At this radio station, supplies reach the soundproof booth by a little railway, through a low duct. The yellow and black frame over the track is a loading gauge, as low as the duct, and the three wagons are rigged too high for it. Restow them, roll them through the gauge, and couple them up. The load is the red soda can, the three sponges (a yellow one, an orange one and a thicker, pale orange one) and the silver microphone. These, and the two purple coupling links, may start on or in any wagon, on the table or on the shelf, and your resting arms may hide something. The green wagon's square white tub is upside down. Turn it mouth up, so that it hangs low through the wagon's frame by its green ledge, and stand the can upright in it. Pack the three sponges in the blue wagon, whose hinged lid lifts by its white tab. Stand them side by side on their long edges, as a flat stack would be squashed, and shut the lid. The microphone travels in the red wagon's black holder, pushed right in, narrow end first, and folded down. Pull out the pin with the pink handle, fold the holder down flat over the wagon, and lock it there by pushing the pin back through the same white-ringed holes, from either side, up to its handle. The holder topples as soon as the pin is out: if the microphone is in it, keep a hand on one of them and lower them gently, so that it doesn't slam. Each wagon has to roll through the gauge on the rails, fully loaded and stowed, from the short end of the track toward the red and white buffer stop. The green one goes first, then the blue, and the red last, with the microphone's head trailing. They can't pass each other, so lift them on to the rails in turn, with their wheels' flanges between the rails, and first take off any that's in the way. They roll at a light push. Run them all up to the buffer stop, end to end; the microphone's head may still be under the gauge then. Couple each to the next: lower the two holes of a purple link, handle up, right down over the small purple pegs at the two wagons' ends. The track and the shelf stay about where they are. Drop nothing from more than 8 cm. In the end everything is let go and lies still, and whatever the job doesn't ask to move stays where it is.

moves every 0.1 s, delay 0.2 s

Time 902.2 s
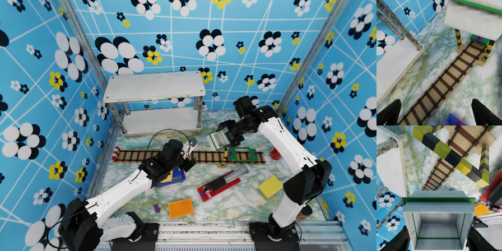C550 R543660367449584517535538414075 L493677350536566566573524436093

R556524501490522481490 L446510451468456500500
R554530507492522481490 L446511450468456500500
R553542512491522481490 L448512450469459502500
R553555515490523481490 L450512451469461503500
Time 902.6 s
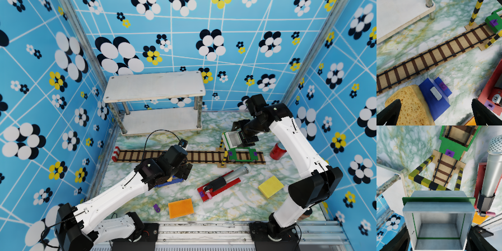C550 R558661367466591521521530407075 L484676337518582554593503464093

R548566519489521482490 L456510459474467503500
R542574522487519483490 L462509467477472503500
R532576519486515486490 L470509475483482504500
R526573513485512488490 L477509481487489505500
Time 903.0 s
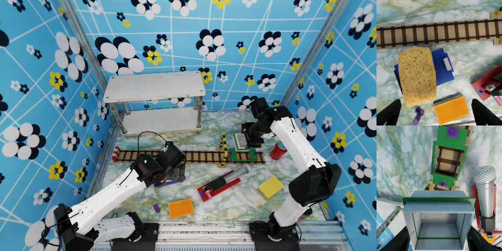C550 R571674372484597519506521402075 L477675328507592539600494496093

R519562505486508490490 L483509483490494505500
R515552500486506492490 L486508486492497505500
R513538495489504493490 L487507488493498506500
R512528492491503494490 L487507489494498506500
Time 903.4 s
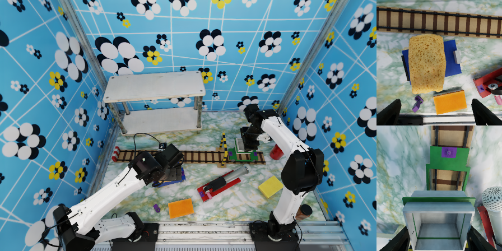C550 R574690377492599512500512401075 L475676326505594535600493504093

R512521490492503495490 L488506490495498505500
R512520490492503495490 L491504493496499504500
R512520489491503495490 L494503495497500503500
R512520489491503495490 L496502497
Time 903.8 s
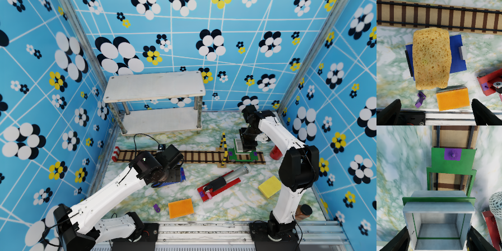C550 R575692378492599511500511401075 L472677324501595531600497506093

R510518489492502496490 L499501499
R507513490493501497490
R504506493496501498490
R502501497
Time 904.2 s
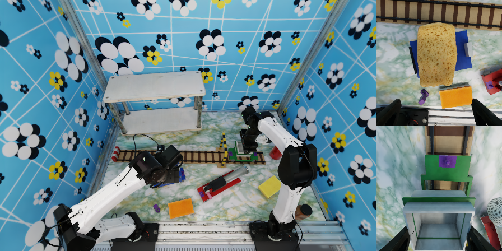C550 R577697376496600505498505400075 L471677323499596529600499506093

hold
hold
hold
hold
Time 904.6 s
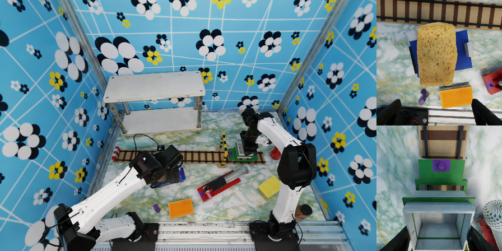C550 R578697375497600504497504400075 L471677323499596529600499506093

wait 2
R501502500
R503505500498500500490
R502505500
R501504500
hold
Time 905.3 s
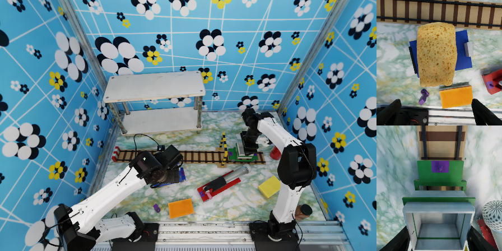C550 R578698375497600502497502400075 L471677323499596529600499506093

hold
hold
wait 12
R500502500
R500504500
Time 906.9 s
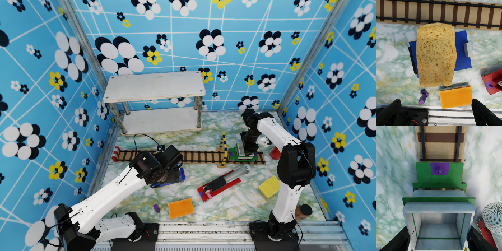C550 R579699375497600502497502400075 L472677323499596529600499506093

R500506500499500500490
R499507500
R499509500498500500490
R500509500
R500506500
R500504500
R499503500
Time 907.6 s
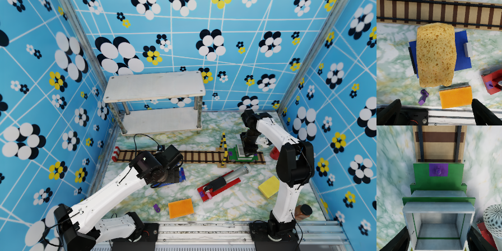C550 R579701375498600500497500400075 L472677323499596529600499506093

R499503500
R499503500
R500503500
R500503500
R500503499
R500503498
R500502498
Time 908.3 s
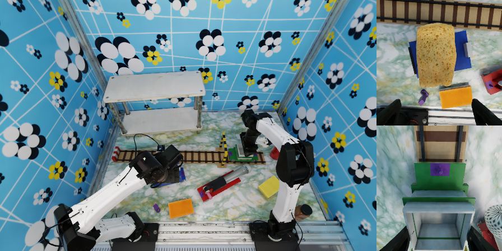C550 R578701376497600500497500400075 L472677323499596529600499506093

hold
hold
hold
R500504502
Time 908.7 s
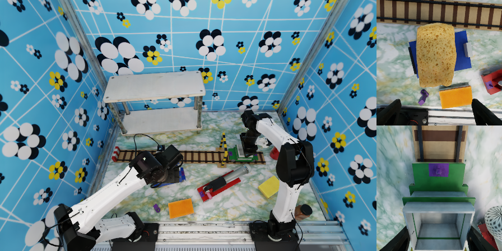C550 R578702375497600500497500400075 L472677323499596529600499506093

R500508504501500499490
R499512504
R499515503
R501515501499500498490
R501514500
R501510500
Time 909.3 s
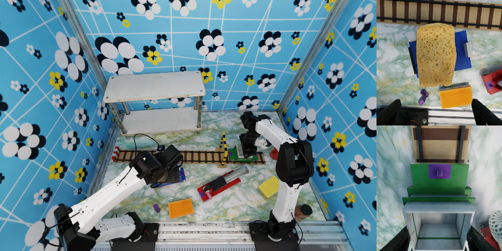C550 R578705375497600500497500400075 L472677323499596529600499506093

R501506500
R501503501
R501502501
R501502500
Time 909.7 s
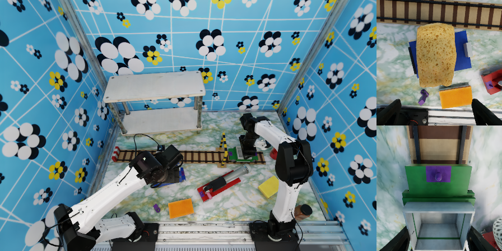C550 R578707375498600500497500400075 L472677323499596529600499506093

R501502500
R501502500
R501502500
hold
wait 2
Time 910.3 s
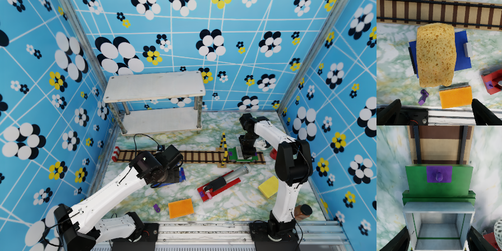C550 R578707375498600500498500400075 L472677323499596529600499506093

R501501500499501499516
R501501500499501500516
R502500493496501499512
R502497487494500500500
R502481488495499500500
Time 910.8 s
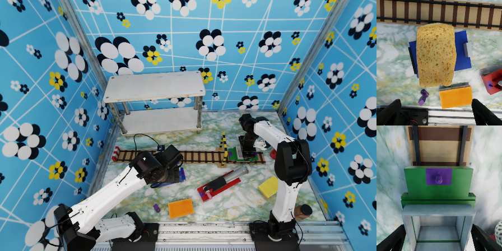C550 R579708375500600499497499400089 L472677323499596529600499506093

R501467492496497500500
R506455498500492498500
R511449506504486497500
R526454505505478494500
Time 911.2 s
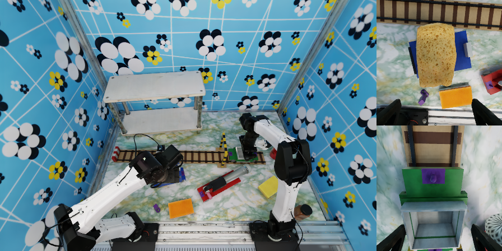C550 R579703375501600497498497400089 L472677323499596529600499506093

R538457504506472492500
R555459505508467489500
R566457508510463487500
R571464505511463487500
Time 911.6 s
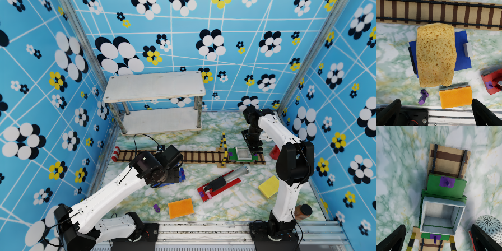C550 R587694378508600501520499402089 L472677323499596529600499506093

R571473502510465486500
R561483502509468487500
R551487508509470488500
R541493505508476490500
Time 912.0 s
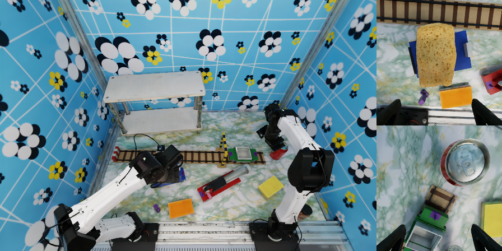C550 R609688376517598509547500412089 L472677323499596529600499506093

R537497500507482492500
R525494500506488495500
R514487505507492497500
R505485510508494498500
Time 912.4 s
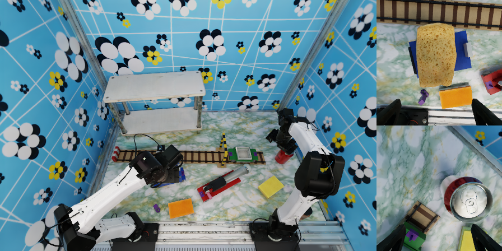C550 R620692374521597512561496421089 L472677323499596529600499506093

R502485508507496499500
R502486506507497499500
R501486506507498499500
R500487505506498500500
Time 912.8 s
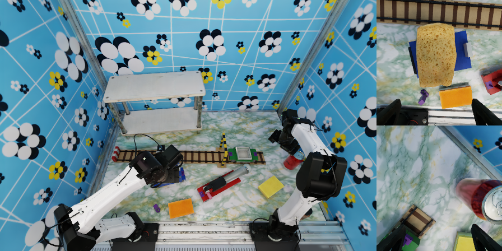C550 R621691375522597514564497423089 L472677323499596529600499506093

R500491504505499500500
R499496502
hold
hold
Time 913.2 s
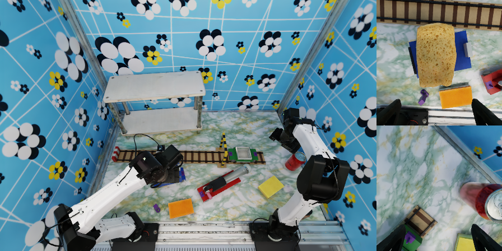C550 R621687376523595520565500424089 L472677323499596529600499506093

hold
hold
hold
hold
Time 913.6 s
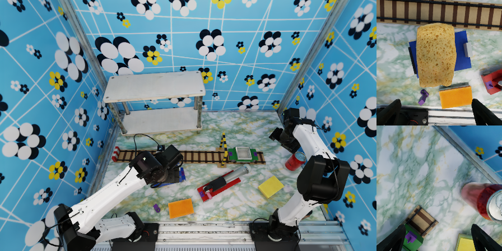C550 R621687376522595520565501424089 L472677323499596529600499506093

R508491496503492498500
R515481491506483495500
R524478482509479492500
R528477478511478491500
R529490476510480491500
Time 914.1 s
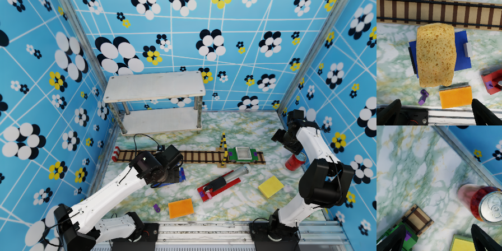C550 R625684371522594526572502430089 L472677323499596529600499506093

R529502478509481491500
R524517475505486493500
R521525472502491496500
R512516486502493497500
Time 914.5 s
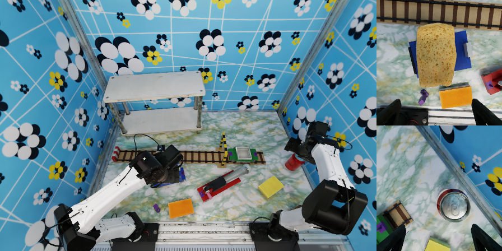C550 R634685358524590536580502440089 L472677323499596529600499506093

R507505500503494497500
R503496510504495497500
R501495511504496498500
R500497508502497499500
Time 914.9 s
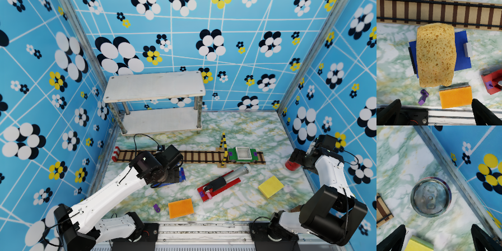C550 R638689352525590536582500443089 L472677323499596529600499506093

R500498506
R500498505
R500499504
R500499503
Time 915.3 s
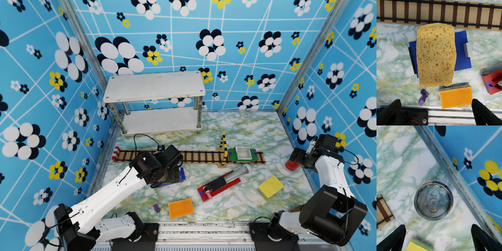C550 R638689353525589538583501444089 L472677323499596529600499506093

R500499503
R500499502
hold
hold
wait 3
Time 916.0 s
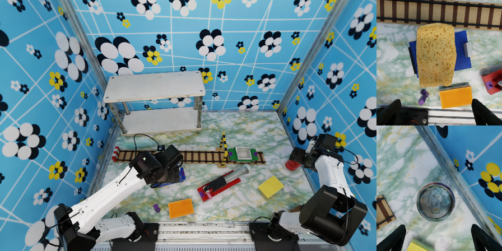C550 R637688354525589539584501445089 L472677323499596529600499506093

hold
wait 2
R506508509502501499500
R512514519505501497500
R513526522504501498500
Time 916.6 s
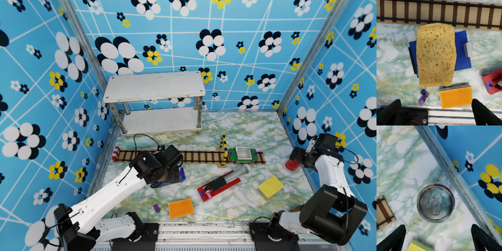C550 R638689354525589539584501445089 L472677323499596529600499506093

R510533519501501499500
R505534510499501501500
R502530504498501501500
R501518500
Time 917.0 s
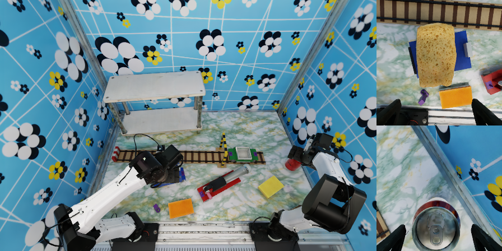C550 R641697361525589540584501446089 L472677323499596529600499506093

R500511499
R500507498
R499508496
R498508495
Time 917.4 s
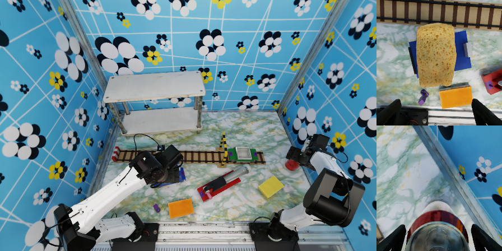C550 R642699362525588540584501446089 L472677323499596529600499506093

R498509495
R498507495
R499504497
R500502498
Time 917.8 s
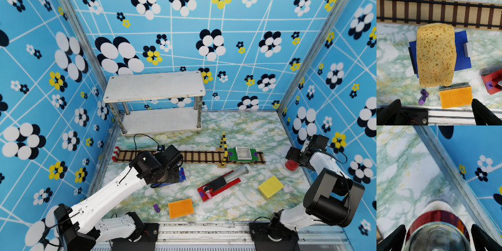C550 R641701361524589539584501446089 L472677323499596529600499506093

hold
R500501499500501500464
R501500500500501500464
R501499500500500500481
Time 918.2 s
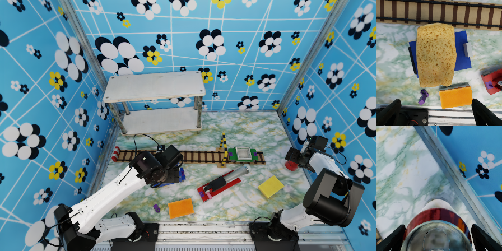C550 R641702361525589539583501445073 L472677323499596529600499506093

R500499500500500500489
R501499500500500500489
R501499500500500500489
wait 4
R495488496498500501490
R489477492496499503490
R482466495497496502490
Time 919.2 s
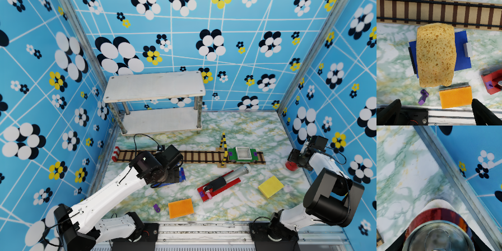C550 R641702361525589539583501445066 L472677323499596529600499506093

R476455502501493500490
R465448513506487498490
R457444519510483496490
R445447523511478496490
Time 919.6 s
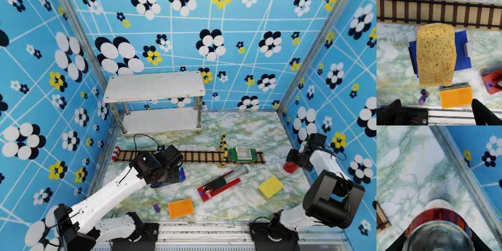C550 R633697359518593532586501450066 L472677323499596529600499506093

R438450524511475496490
R433454526512473497490
R431455528513472498490
R429459528514471498490
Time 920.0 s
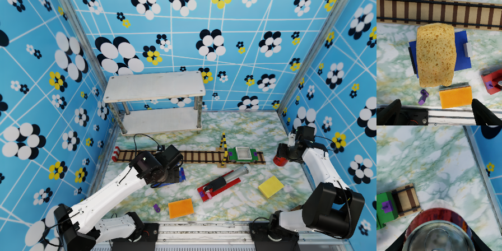C550 R613688364511591540596500472066 L472677323500596529600499506093

R427461529515471499490
R429467527514472499490
R432470527514474500490
R447479526512479501490
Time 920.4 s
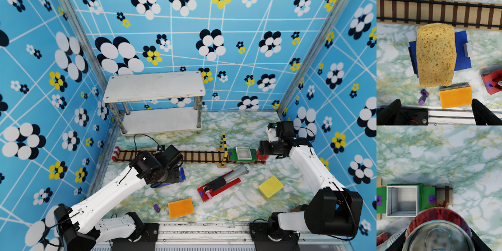C550 R589684368498590544600501503066 L472677323500596529600499506093

R460489524509484501490
R477495521506491501490
R488495520505495501490
R493490519507497501490
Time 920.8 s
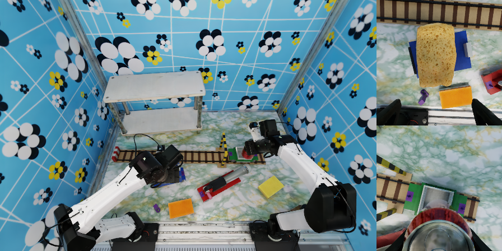C550 R575686370490590542598501521066 L472677323500596529600499506093

R494489516507497501490
R494489514507497501490
R494489513507497501490
R495489513507497501490
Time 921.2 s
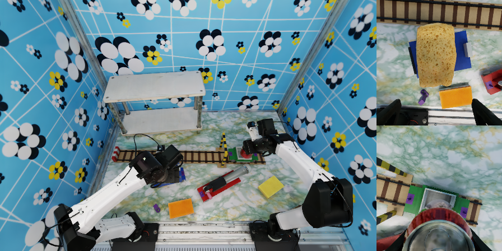C550 R575686371490590543598501521066 L472677323500596529600499506093

R495489513506497501490
R495490511506498501490
R495488509505498502490
R496487507505499502490
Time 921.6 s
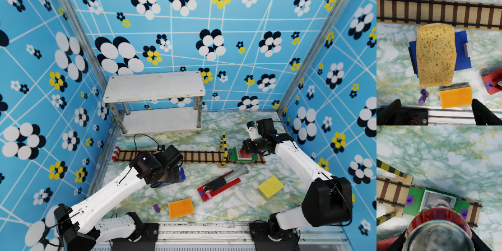C550 R575687372490590543597500523066 L472677323500596529600499506093

R498488506504500501490
R499491503503500501490
R500495501
R500497499
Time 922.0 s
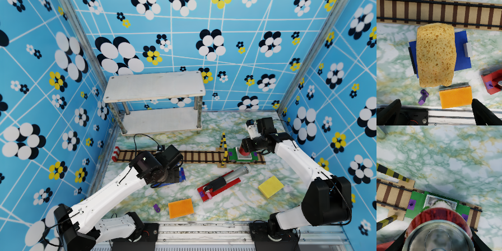C550 R574685374488588546597501524066 L472677323500596529600499506093

R501497499
R501497499
R501497499
R501497499
R501498499
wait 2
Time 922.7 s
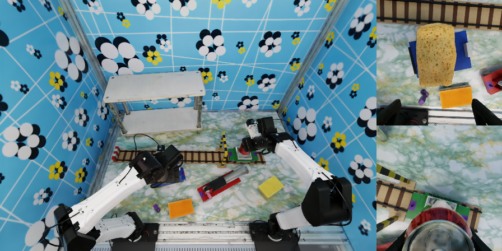C550 R573684374488587547597501524066 L472677323500596529600499506093

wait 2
R499504498
R499507496498500499490
R499507496
R499507496
R500507496
R500507497
R500507497
R500507497
R500507497
R501507497
R501507497
R501506497
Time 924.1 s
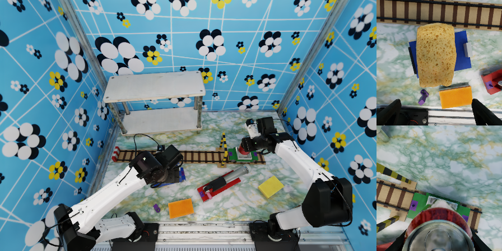C550 R573684374487587547597501525066 L472677323500596529600499506093

R501504498
hold
hold
hold
